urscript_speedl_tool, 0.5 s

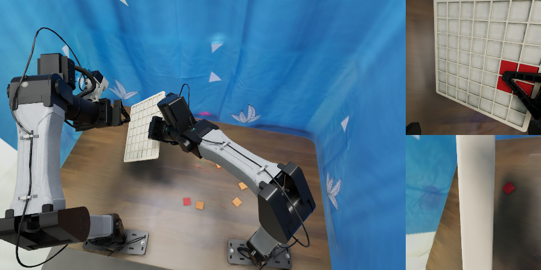R -146 620 421, -65 61 45, 74 65 18, 7. L -241 533 392, 31 87 40, 95 -31 -6, 91. Camera 836, 2 84 55, 100 -2 0

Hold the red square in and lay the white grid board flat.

speedl(in_tool([-0.117, 0.057, 0.112, 0.52, -0.35, 0.31]), a=5) # right
rq_move(255) # right
speedl(in_tool([0.000, 0.000, 0.000, 0.00, 0.00, 0.00]), a=5) # left
rq_move(1) # left
